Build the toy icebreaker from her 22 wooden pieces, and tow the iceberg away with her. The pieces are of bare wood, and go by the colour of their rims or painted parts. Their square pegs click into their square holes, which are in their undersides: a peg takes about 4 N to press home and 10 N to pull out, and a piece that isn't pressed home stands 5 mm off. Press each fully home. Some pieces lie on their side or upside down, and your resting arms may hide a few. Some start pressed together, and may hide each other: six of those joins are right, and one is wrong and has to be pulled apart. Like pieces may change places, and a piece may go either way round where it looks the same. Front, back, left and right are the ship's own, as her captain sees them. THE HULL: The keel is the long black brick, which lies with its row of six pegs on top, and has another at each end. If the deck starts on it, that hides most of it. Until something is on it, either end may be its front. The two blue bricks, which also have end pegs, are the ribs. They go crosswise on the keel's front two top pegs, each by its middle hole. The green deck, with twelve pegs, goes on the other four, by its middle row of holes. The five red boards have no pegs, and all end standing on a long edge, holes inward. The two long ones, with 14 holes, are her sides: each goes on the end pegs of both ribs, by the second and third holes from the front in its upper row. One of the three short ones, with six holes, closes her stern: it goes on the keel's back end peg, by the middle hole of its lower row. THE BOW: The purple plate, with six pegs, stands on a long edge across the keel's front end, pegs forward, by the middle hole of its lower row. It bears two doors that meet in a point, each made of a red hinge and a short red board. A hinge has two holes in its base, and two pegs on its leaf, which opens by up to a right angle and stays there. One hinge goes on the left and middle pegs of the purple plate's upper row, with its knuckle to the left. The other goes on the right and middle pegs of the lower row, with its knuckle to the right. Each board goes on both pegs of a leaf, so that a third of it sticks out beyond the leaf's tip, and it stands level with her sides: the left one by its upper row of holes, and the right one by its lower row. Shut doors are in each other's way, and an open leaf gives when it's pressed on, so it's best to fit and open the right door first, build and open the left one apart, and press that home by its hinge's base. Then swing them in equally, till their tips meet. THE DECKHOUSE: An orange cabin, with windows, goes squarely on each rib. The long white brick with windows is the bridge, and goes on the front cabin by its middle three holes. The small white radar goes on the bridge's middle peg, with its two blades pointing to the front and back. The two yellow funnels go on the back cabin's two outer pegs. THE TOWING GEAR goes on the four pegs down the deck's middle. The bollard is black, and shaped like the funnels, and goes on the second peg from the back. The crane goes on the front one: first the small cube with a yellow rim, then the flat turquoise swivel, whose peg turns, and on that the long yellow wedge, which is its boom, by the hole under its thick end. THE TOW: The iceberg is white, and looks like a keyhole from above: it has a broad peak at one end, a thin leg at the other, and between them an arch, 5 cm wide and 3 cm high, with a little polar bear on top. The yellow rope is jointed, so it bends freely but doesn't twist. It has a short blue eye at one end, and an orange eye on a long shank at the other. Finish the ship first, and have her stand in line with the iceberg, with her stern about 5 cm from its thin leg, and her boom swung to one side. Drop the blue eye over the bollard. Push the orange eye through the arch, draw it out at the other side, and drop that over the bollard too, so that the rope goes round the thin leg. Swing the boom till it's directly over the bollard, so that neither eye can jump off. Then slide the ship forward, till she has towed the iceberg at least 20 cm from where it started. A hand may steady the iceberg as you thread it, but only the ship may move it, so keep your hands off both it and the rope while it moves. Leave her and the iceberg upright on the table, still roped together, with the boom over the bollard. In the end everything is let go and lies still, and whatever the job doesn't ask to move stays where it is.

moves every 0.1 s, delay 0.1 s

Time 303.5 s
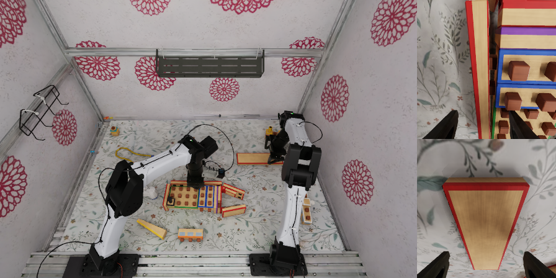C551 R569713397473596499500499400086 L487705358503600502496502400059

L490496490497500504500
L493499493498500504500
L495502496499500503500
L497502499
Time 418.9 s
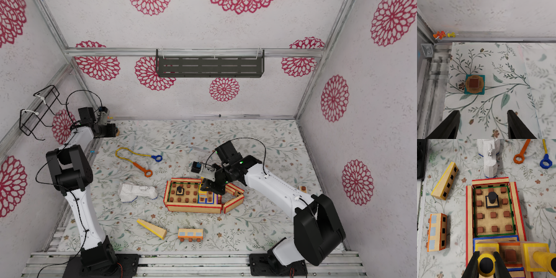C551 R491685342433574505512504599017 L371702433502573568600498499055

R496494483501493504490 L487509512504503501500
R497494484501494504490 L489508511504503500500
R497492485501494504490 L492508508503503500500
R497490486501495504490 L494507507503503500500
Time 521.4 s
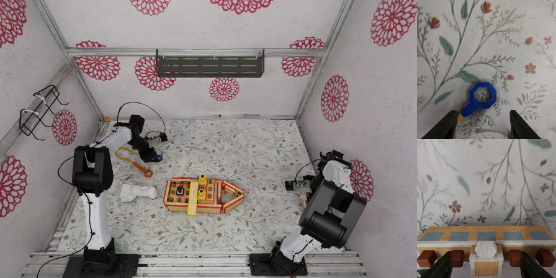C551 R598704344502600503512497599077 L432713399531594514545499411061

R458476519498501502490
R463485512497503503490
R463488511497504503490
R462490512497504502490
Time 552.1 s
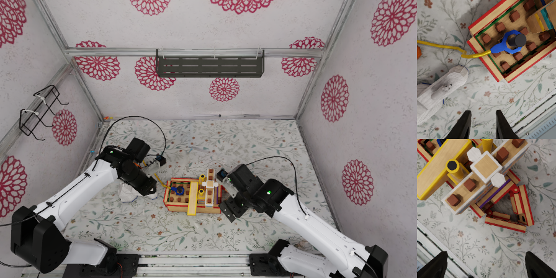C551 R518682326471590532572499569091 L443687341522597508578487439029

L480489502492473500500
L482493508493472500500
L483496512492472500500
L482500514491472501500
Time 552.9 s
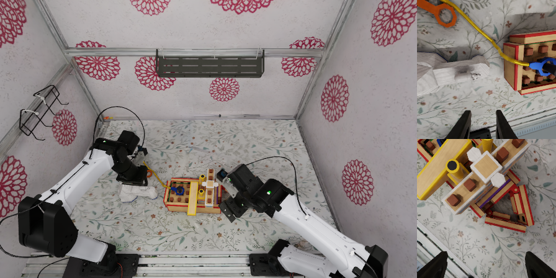C551 R518682326471590532572499569091 L433688348518598504598482488029

L480502512492471501500
L480502514492471502500
L480502516492471502500
L480503523492472502500
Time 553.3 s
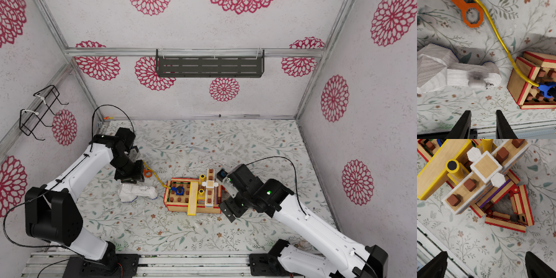C551 R518682326471590532572499569091 L427691354517599501597483519029

L480504528492472502500
L479506532492472502500
L478508532492472502500
L478511532492473502500
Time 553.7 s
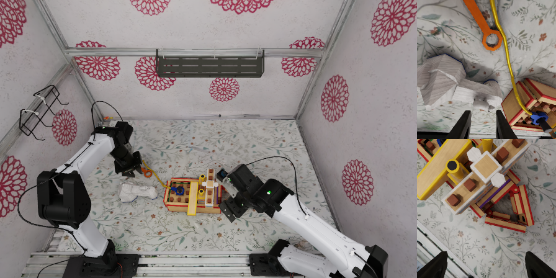C551 R518682326471590532572499569091 L422695365516599499589486544029

L478513532492475502500
L481512528492478502500
L481514526492480502500
L480516525492481502500
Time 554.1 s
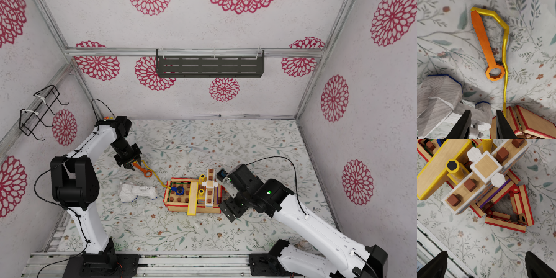C551 R518682326471590532572499569091 L417701377516599497578489562029

L480517524493481502500
L483513515493485502500
L485511510494487502500
L486509507494489502500
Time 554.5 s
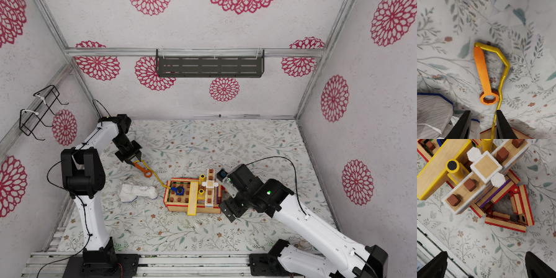C551 R518682326471590532572499569091 L413707384516599495569492572029

L485509507495489502500
L485510505494490502500
L486508503494491502500
L488506502495492501500
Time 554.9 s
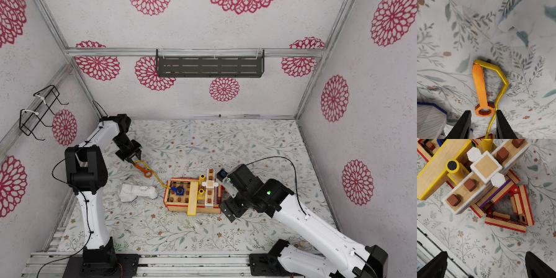C551 R518682326471590532572499569091 L411711389516599494563495578029

L489504500495493501500
L489504499495493501500
L489504500495494501500
L490504499495494501500
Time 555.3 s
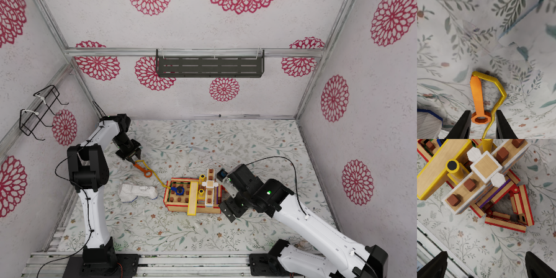C551 R518682326471590532572499569091 L409713391516599494559495580029

L491503497495495501500
L492500495495496501500
L492499494496496501500
L493498493496497501500
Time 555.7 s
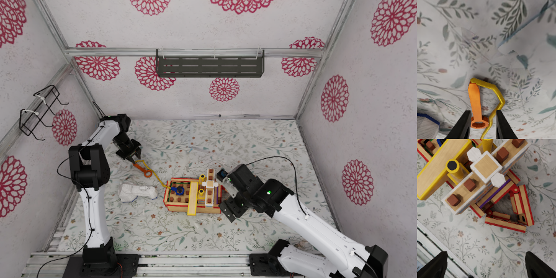C551 R518682326471590532572499569091 L409714392516599494558496581029

L493499493496497501500
L492499493496497501500
L493499494497498501500
L495499496497498501500
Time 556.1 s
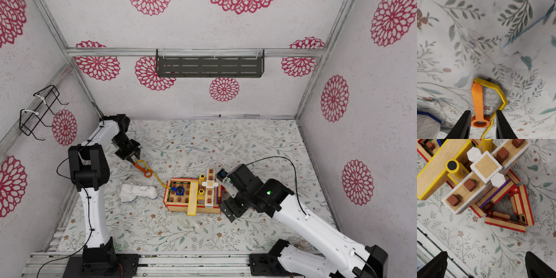C551 R518682326471590532572499569091 L407714391515599492556498583029

L498500498
hold
hold
hold
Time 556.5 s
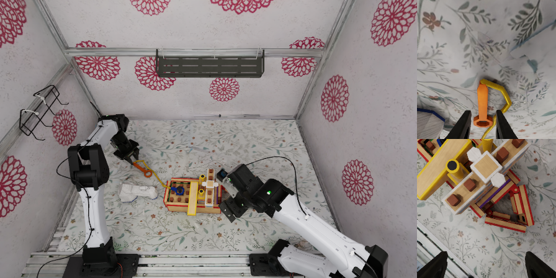C551 R518682326471590532572499569091 L407714390515598491555500583029

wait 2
L501506500
L501511500501501500500
L501515500
L501515500
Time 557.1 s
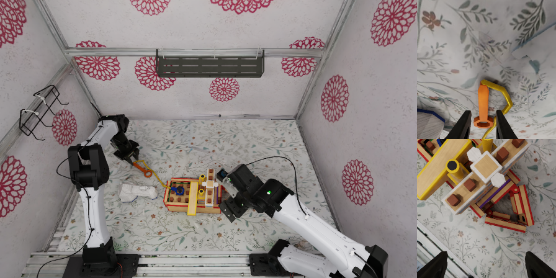C551 R518682326471590532572499569091 L407715390515598490555500583029

L500512503
L499512504
L498513504
L497514503
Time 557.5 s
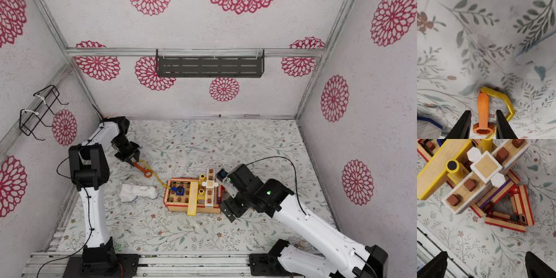C551 R518682326471590532572499569091 L407718390515598491555500583029

L497513502
L497510501
L497507501
L497506501
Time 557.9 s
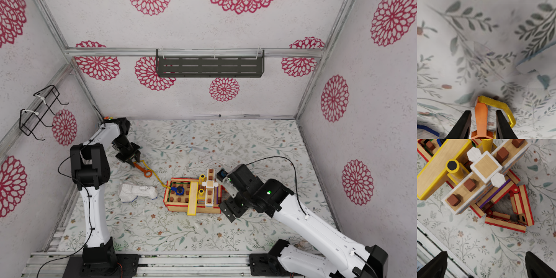C551 R518682326471590532572499569091 L406720391515598491555500583029

L498505500
L498505500
L498505500
L498505501
L498503502
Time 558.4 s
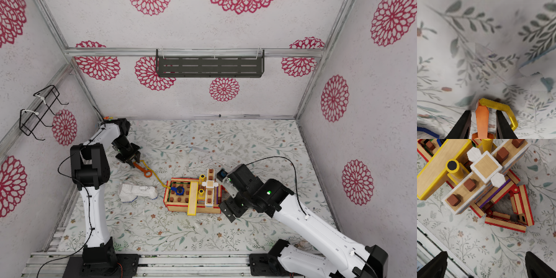C551 R518682326471590532572499569091 L406721390515598490555500583029

L499501502
hold
hold
L500501499500501500471
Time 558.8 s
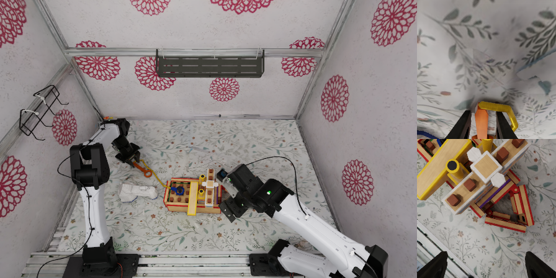C551 R518682326471590532572499569091 L406721391515599492556499583029

L500501499500501500471
L500500499500501499488
L500500499500500500488
L500500499500500500488
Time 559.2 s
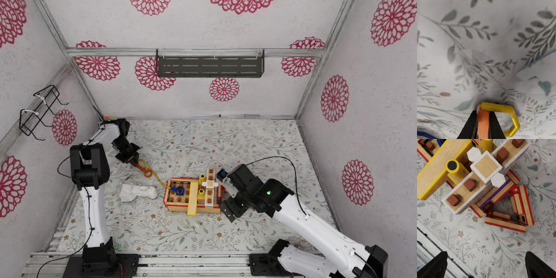C551 R518682326471590532572499569091 L406721391515599492556499583013

hold
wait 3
L506491499500505500490
L511481499501511500490
L516481498501518500490
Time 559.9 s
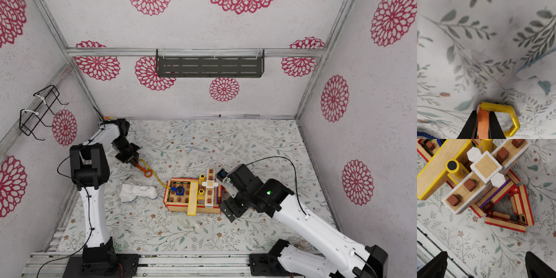C551 R518682326471590532572499569091 L406721391515599492558498581013

L520482497501524500490
L525482498501527500490
L526483498501529500490
L525485498501529500490
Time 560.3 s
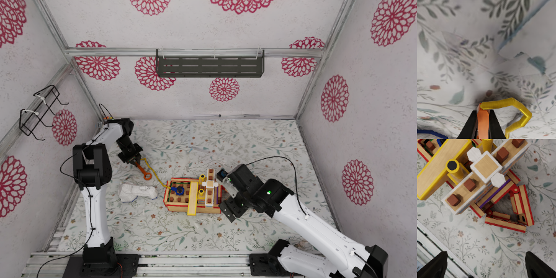C551 R518682326471590532572499569091 L411720390512599488575499566013

L523487498501529500490
L522489497500529500490
L522489497500530500490
L523490497500530500490
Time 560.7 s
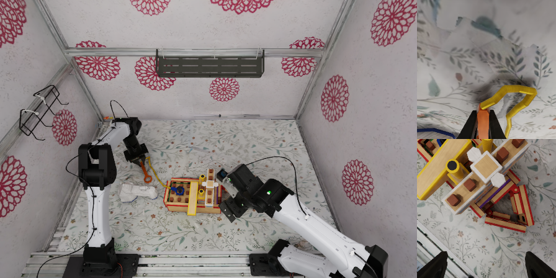C551 R518682326471590532572499569091 L417719389508599486590499544014

L523491497500530500490
L522491497500528500490
L520491498500526500490
L517491498500522500490
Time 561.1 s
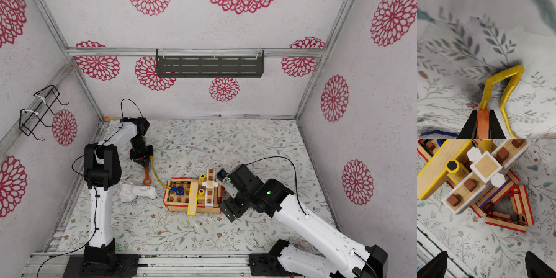C551 R518682326471590532572499569091 L422719388504599484598499518014

L514492498500518500490
L513494497500515500490
L512495496500514500490
L512496495500513500490
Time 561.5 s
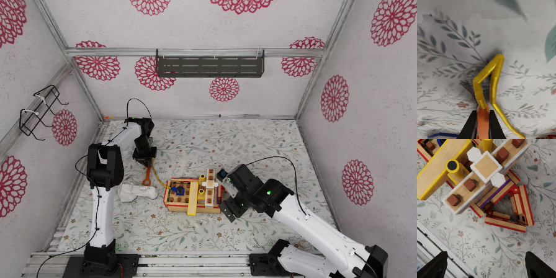C551 R518682326471590532572499569091 L425719387501599484600499503014

L511496495500511500490
L510494498500507500490
L509494498500505499490
L509494497500504499490
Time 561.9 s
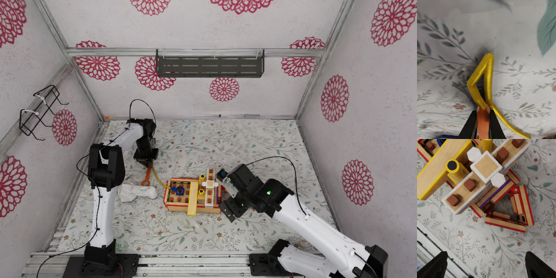C551 R518682326471590532572499569091 L425719387499599484600500497014

L509494498500503499490
L510494497
L509494498
L508494498
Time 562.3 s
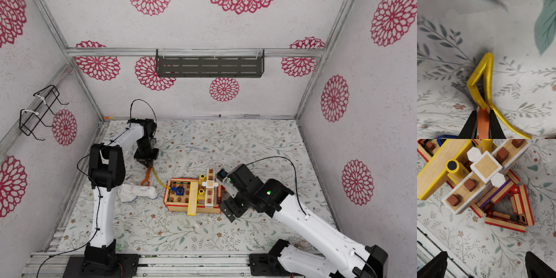C551 R518682326471590532572499569091 L426719387498599484600501494014

L506494498
L502494499
L498494500
L497495501
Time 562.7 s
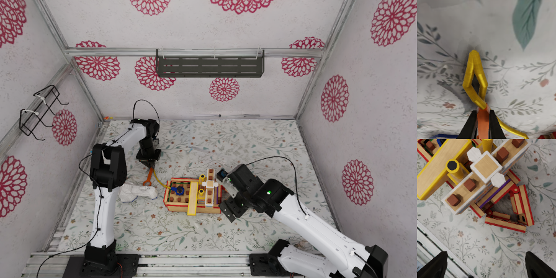C551 R518682326471590532572499569091 L429719386499599483600500493014

L498495502
L499495503
L499495503
L499495503
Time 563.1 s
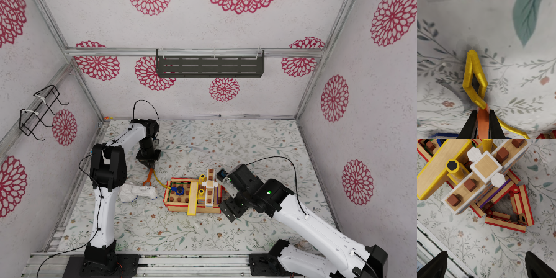C551 R518682326471590532572499569091 L429719385499598482600500493014

L499496503
L499496503
L499497503
L499498503
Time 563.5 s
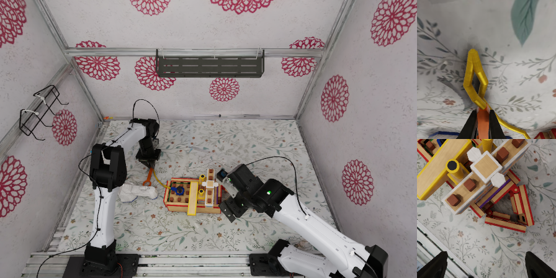C551 R518682326471590532572499569091 L429718385499599483600500493014

L499500502
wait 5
L499501496499500500490
L498501492498500500490
L497501485496500500490
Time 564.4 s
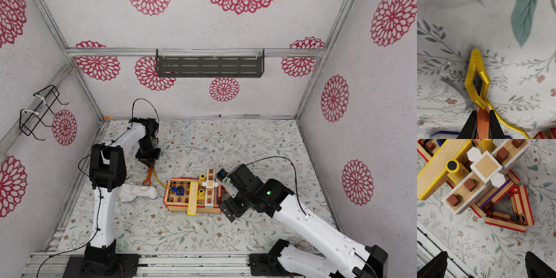C551 R518682326471590532572499569091 L428718386499599484600500493014

L496502479495500500490
L498503474496501500490
L500504473497501500490
L501504474
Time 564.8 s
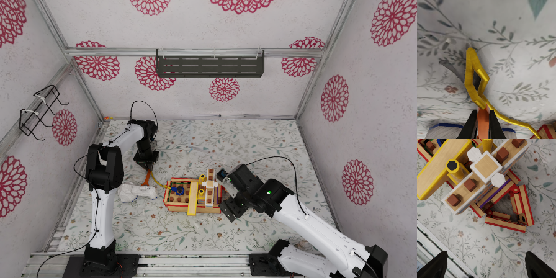C551 R518682326471590532572499569091 L427717379499598480600500493014

L502504476
L502504475
L502505474
L501505474
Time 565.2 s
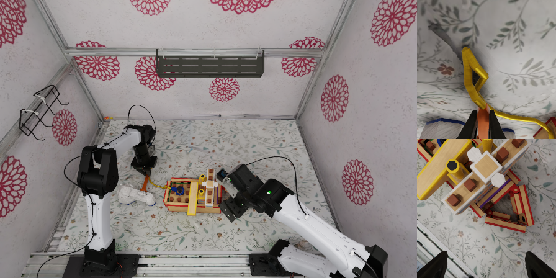C551 R518682326471590532572499569091 L426717373500598481600499494014

L501504474
L502504480
L503505482
L503506483
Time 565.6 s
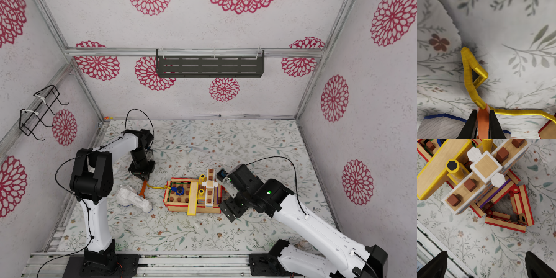C551 R518682326471590532572499569091 L425717367500598482600499494014

L503507481
L503507482497501501490
L503506486497501501490
L503509488
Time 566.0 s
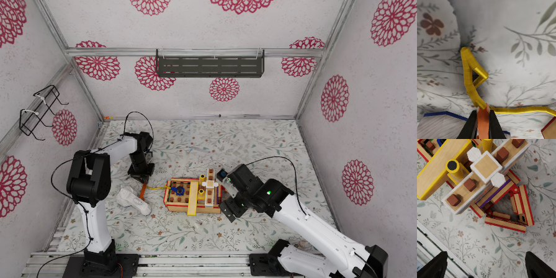C551 R518682326471590532572499569091 L425717364500598482600499493014

L503511488
L503513488
L504512490
L504509493
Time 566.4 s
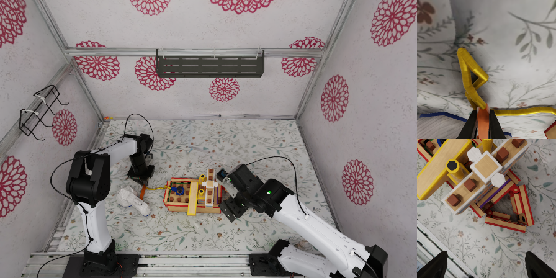C551 R518682326471590532572499569091 L425719362500598480600499493014

L504508494
L504508494
L504508494
L503508494
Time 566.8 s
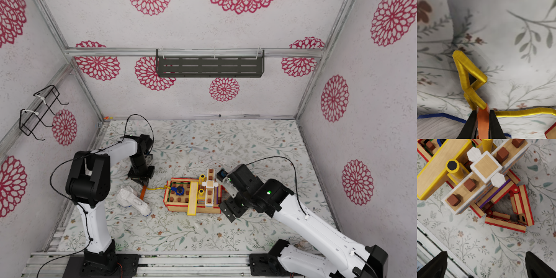C551 R518682326471590532572499569091 L425719362500598481600499493014

L501507495
L501506495
L501506495
L501506496
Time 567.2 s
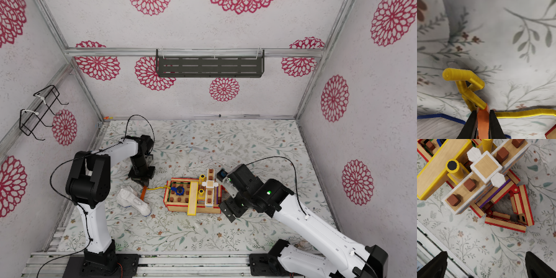C551 R518682326471590532572499569091 L425719362499598482600500493014

L501506496
L501506496
L501506496
L501506496
L501506496
L501506496
L501506496
L501506496
L501506496498500500514
L501506496498500500508
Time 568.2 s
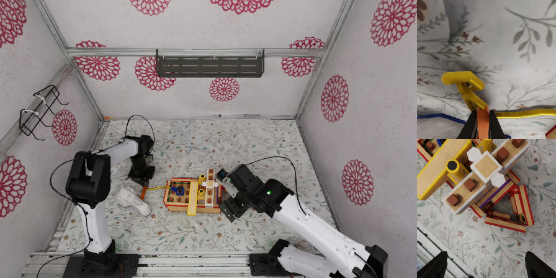C551 R518682326471590532572499569091 L425720362499598482600500493014

L501506496498500500506
L498504497
L499504497
L498504497
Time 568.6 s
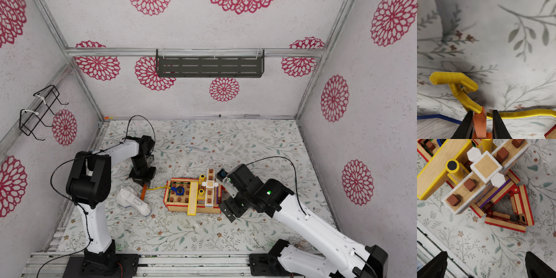C551 R518682326471590532572499569091 L426720362499598482600500492022

L499504497
L499504497
L498504497
L499504497
L499504497
L498504497
L499504497
L499504497
L499504497
L499504497
L498504497
L499504497
L499504497
L498504497
L497502499499500500500
L495501501501500500500
L495501501
L496501501
L497501500500501500479
L497501500500501500479
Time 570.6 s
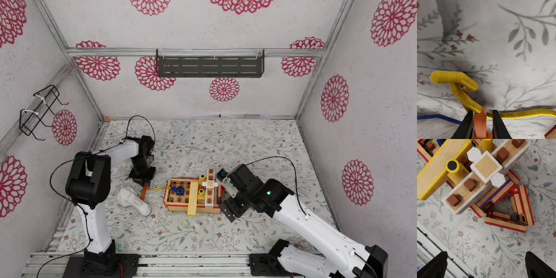C551 R518682326471590532572499569091 L426720362498598482600500492017

L498501500500500499488
L498501500500500499488
L498501500500500499488
hold
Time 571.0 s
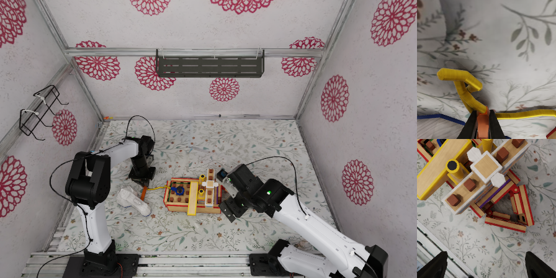C551 R518682326471590532572499569091 L426720362498598483600501492013

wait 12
L499498501
L500495501500502499490
L504495500500508499490
L508495500500515499490
L512495499500520499490
L515496498500523499490
L511495499500518499490
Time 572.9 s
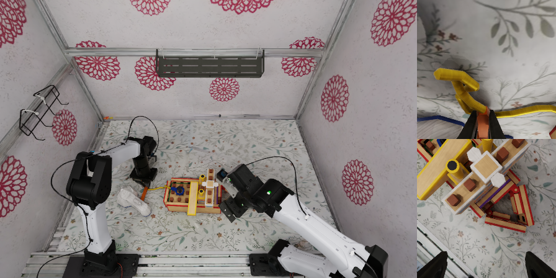C551 R518682326471590532572499569091 L429720361496598483598500478013

L507495500500516500490
L505496500501514500490
L506495500501515500490
L505495500501512500490
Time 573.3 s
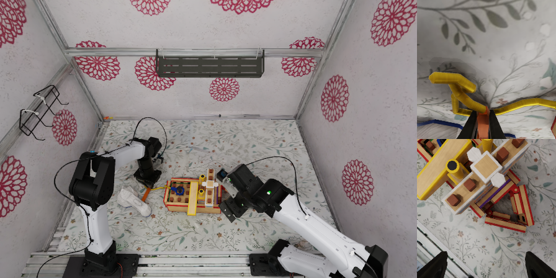C551 R518682326471590532572499569091 L431720360494598483594500465014

L506495499501512499490
L507495498501512499490
L507495498501511499490
L505495500501508499490
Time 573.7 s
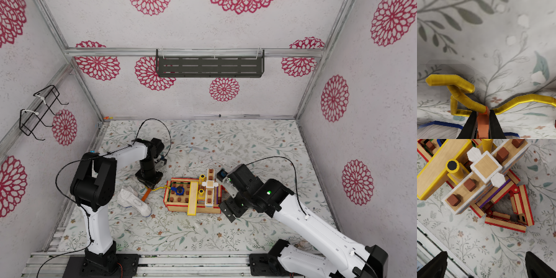C551 R518682326471590532572499569091 L433720359491598483590500456014

L503495501501506499490
L502495502501504499490
L501495502501503499490
L501495502501503499490
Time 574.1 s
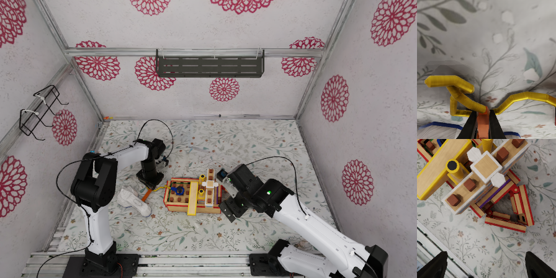C551 R518682326471590532572499569091 L433720358491598483589500454014

L501495502
L501495502
L501496502
L501496502
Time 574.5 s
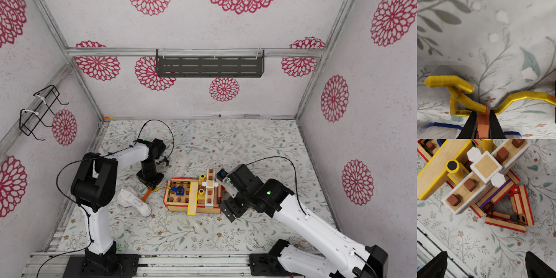C551 R518682326471590532572499569091 L433720358491598484587500452014

L501496502
L500496502
L500496502
L499496502
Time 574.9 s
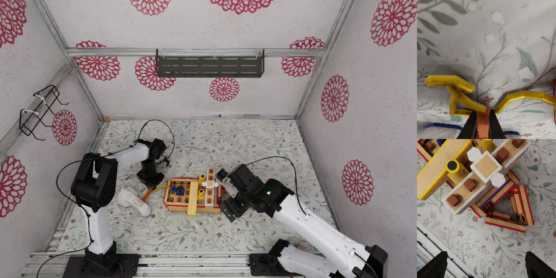C551 R518682326471590532572499569091 L434719358492598484587499451014

L499497502
L499498502
L499499502
hold
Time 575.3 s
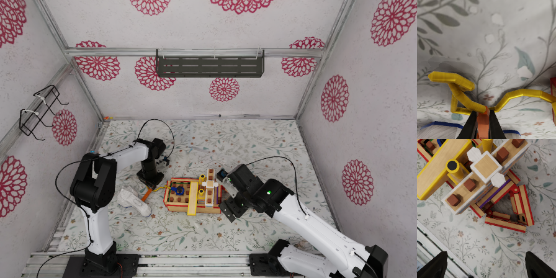C551 R518682326471590532572499569091 L434719359492598484587500451014

hold
hold
hold
hold
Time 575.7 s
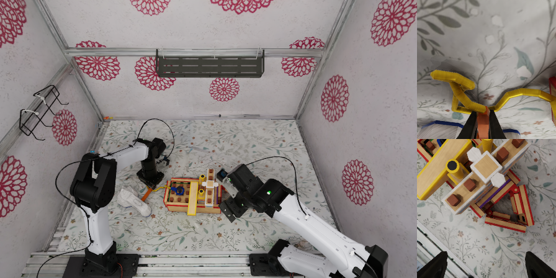C551 R518682326471590532572499569091 L434719359492598485587500451014

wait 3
L497501496
L495501492
L492502487
L489502482
L488502480
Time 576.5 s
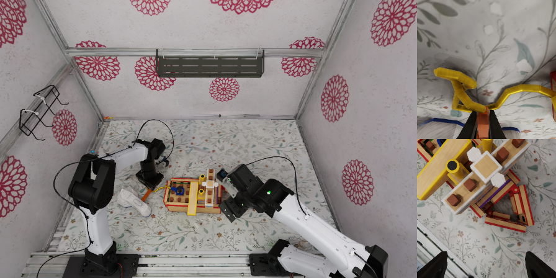C551 R518682326471590532572499569091 L433718356491598484587499451014

L489502482501499500490
L491503487
L492504489501497500490
L493505490501496500490
